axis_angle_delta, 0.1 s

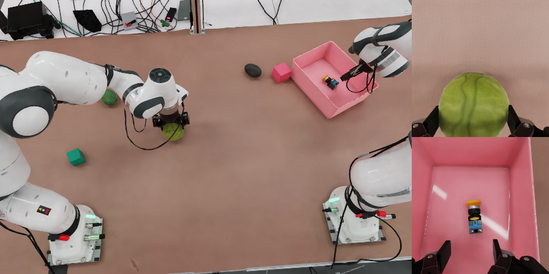R 530 -631 130, 30 16 -94, 47 -88 0, 60. L 365 144 57, 0 1 -100, 2 -100 -1, 86. Camera -216 18 1115, 45 -1 -89, -7 -100 -2

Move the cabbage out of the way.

right position: 0.0 0.0 0.0; rotation: 0.50 0.30 -0.81 0.1; gripper: 6.0
left position: -0.3 1.1 3.3; rotation: -0.09 0.83 0.56 0.1; gripper: 4.6
